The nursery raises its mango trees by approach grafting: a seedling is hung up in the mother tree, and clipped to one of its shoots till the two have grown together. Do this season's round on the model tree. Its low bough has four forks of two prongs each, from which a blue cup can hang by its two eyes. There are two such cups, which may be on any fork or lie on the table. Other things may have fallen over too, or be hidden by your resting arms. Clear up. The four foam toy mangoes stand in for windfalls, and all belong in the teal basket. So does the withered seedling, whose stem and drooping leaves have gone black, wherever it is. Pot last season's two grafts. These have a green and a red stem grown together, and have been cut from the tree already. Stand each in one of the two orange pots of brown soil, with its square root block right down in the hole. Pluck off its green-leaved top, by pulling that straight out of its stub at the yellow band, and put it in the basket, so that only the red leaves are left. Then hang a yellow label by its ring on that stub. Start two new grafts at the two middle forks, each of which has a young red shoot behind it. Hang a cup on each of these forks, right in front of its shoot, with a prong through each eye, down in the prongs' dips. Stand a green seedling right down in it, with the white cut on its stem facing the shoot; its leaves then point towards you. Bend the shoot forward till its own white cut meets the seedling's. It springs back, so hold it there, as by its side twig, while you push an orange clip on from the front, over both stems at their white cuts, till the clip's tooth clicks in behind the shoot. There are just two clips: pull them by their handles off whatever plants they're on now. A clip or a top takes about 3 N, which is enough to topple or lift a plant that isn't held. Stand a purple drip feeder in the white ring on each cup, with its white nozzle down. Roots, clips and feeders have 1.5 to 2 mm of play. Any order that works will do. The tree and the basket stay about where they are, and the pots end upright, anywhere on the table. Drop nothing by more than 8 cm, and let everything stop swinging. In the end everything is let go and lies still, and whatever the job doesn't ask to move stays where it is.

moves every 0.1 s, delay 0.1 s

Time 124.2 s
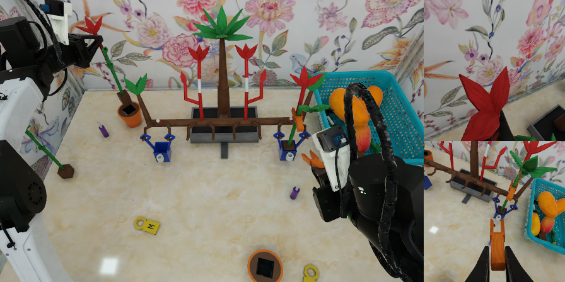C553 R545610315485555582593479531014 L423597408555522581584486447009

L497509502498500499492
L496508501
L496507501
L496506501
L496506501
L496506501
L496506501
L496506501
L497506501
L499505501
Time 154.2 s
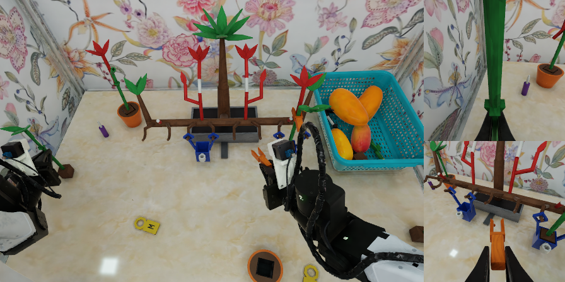C553 R523639335463533587592500539014 L382645354495518598600499506008

R484510551517505519490 L497462500496494497492
R494503548517508517490 L496442500500492499492
R497486539516507515490 L517438503503493501492
R498481530514505513490 L536443505503495501492
R500481518510503509490 L554455507502497500492
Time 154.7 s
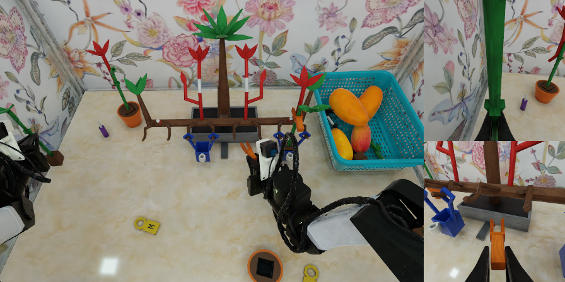C553 R519651350466519592594507533014 L387623355491514599600502509008

R501486511507502506490 L557460508503498499492
R502492507504502504490 L555462507503496498492
R502495506503502503490 L553462507504496498492
R501501503500501501490 L554462506504496497492
R500506500499500499490 L554461505505496496492
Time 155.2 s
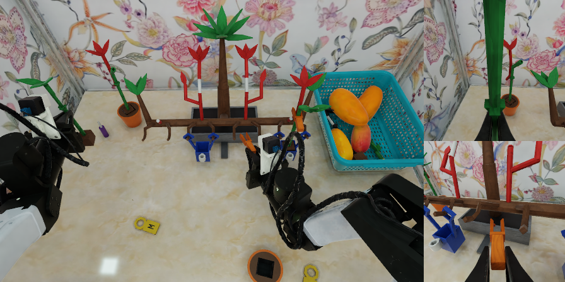C553 R519648352466513593594509533014 L414610358499510599600502501008

R500506500 L555467506503496495492
R501506500 L556472507501496494492
R502506501 L557476506500495493492
R502506501 L558481507499494492492
R502506501 L560489507497494492492
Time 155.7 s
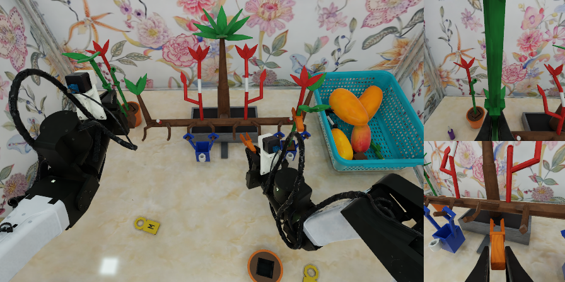C553 R519648352466513593594509533014 L445599360507507600600498493008

R502506501 L560492506496493493492
R502506501 L560497506496493496492
R501506500 L560501506496493498492
R501505500 L550510505495493502492
R501503500 L540517504495493505492
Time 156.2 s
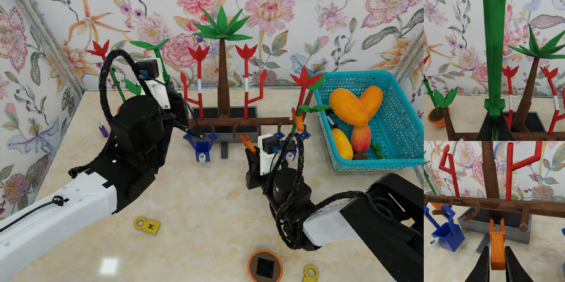C553 R519649352466514593594509533014 L480598362510512599599494490008

R501502500 L522516502496493506492
R500502500 L512513502497493505492
R500502500 L502504501499494503492
L498497501501495501492
L496494500501496500492
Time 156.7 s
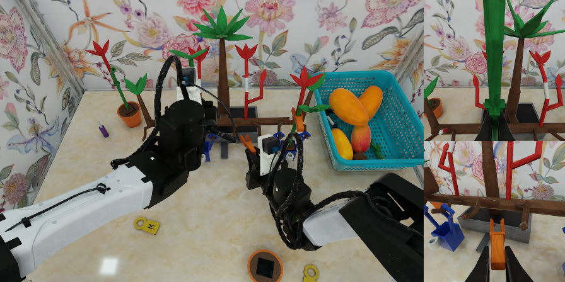C553 R519649352466514593594509533014 L487605363506518598600499494008

L497493500501497500492
L497497500
L497501500500499500492
L497501500
L497501500
L499502499
hold
hold
L499501499
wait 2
L499501499
L499501499
L498501499
L498501500
L498501500
hold
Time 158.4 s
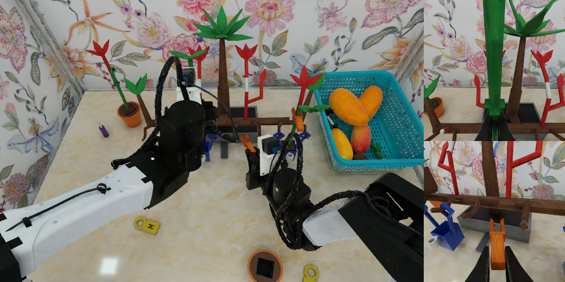C553 R519650352466514593594509533014 L487606363506518598600500494008

hold
L500502499502500497492
L501504499503500494492
L500510499504500493492
L500513500505500493493
L501524499503500495493
L504533498502501497492
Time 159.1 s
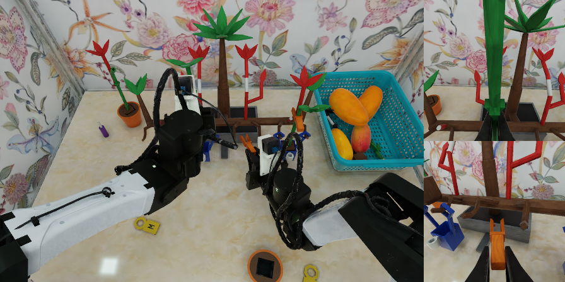C553 R519650352466514593594509533014 L486611362506515599600496494008

L503533498500501499493
L501529499499500499492
L502513500
L503503500502500497493
L503498500502500498493
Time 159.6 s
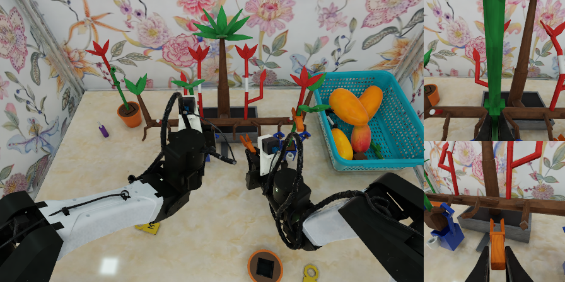C553 R519650352466514593594509533014 L486622362506517598600497495008

L502499500
L501502500500500500493
L499504501499500502493
L499504501
L499504501
L500504501
L501504501
L501504500
L501504500
L501503500
L501503500
L501503500
L500503501
L500503501
L501503500
L502503500
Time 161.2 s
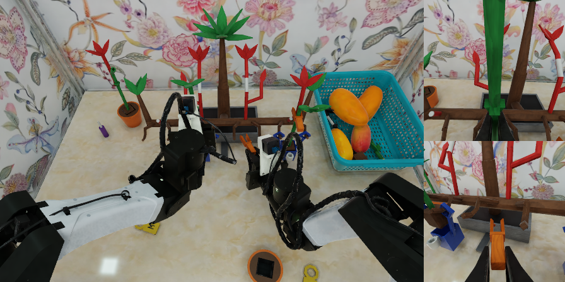C553 R519650352466514593594509533014 L486622362506516598600497494008

L501504501499500500492
L501504501499500499492
L501506502
L502508502498500500492
L502510502
L502510502498500500492
L502510502498500501492
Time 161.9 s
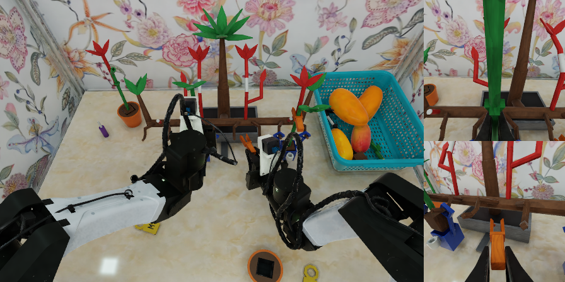C553 R519650352466514593594509533014 L486625362506518598600498494008

L502511502498500501492
L502510502
L502508503
L501508501
L500509500502500499492
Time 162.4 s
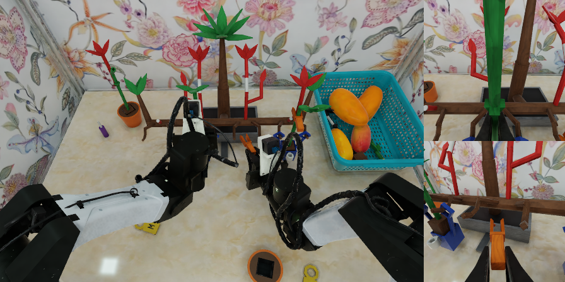C553 R519650352466514593594509533014 L487628363506520598600500494008

L502511498
L504512498502501499492
L503511498
L501509499
L501510498
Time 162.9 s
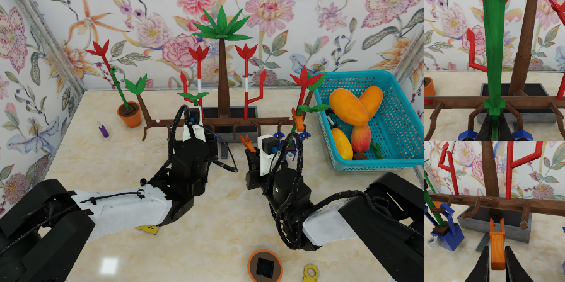C553 R519650352466514593594509533014 L487633362506519598600499494008

L502511498500500500492
L502510498
L502511498
L502511498498501502492
L502511498498501502492
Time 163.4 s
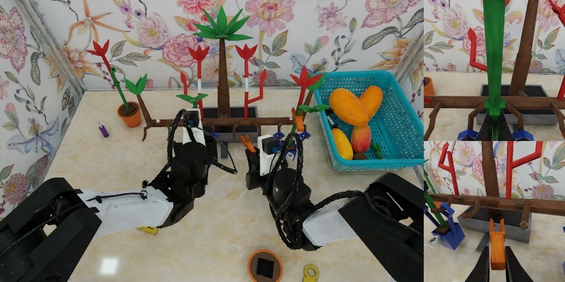C553 R519650352466514593594509533014 L486633362506517598600498495008

L501508499497500502492
L499505500496500502492
L499506500496500502492
L499506500496500502492
L500506500496500502492
L500506500496500502492
L501506500496500502492
L501506500496501502492
L501506500496500502492
L500506500496500502492
L501506499496501502492
L500506500496500502492
L501506500496500502492
L501506499496501502492
L501506500496501502492
L500506500496500502519
L501506499496500502519
L501505499497500502515
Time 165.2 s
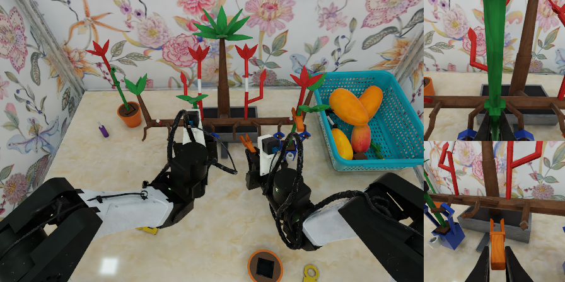C553 R519650352466514593594509533014 L486634362506518598600499495018

hold
hold
hold
hold
hold
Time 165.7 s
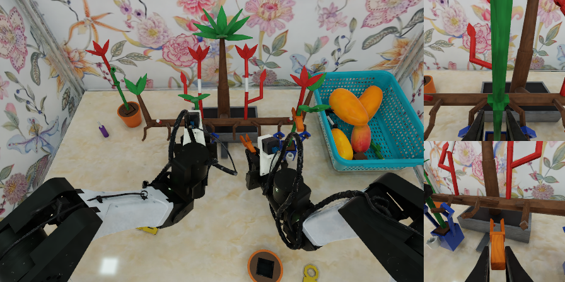C553 R519650352466514593594509533014 L486635362505519598600500495026

hold
L500498501
L498498487499499500500
L495499473498497501500
L504506459493506504500
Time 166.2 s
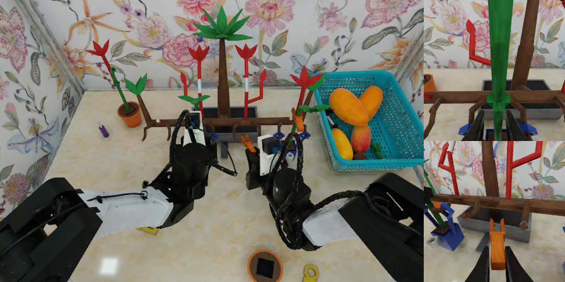C553 R519650352466514593594509533014 L486637360505522598600501495026

L513512452488515506500
R505511491496506491490 L513494464486525503500
R509521483493512483490 L510477475485533500500
R493508471496513481490 L504468484483537496500
R474486463502511482490 L499471488480538495500
